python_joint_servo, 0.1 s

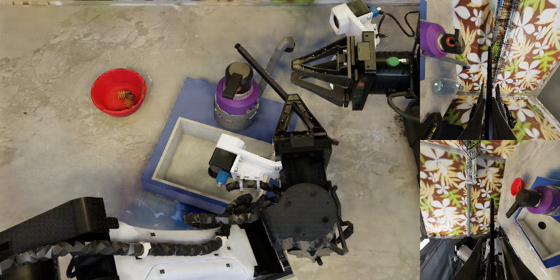R joints 1 91 64 -10 -78 47, 353 -126 248, 12 98 -16, 10 -17 -98, 30. L joints -72 121 76 61 -74 -84, 306 -114 239, 100 2 7, -8 16 98, 10. Camera 4 0 696, 48 0 -88, 0 -100 0
right.servo_j([0.020, 1.594, 1.115, -0.169, -1.361, 0.820])
right.gripper.move(0.030)
left.servo_j([-1.262, 2.121, 1.332, 1.071, -1.292, -1.470])
left.gripper.move(0.010)

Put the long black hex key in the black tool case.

left.servo_j([-1.256, 2.127, 1.332, 1.088, -1.267, -1.474])
left.gripper.move(0.000)
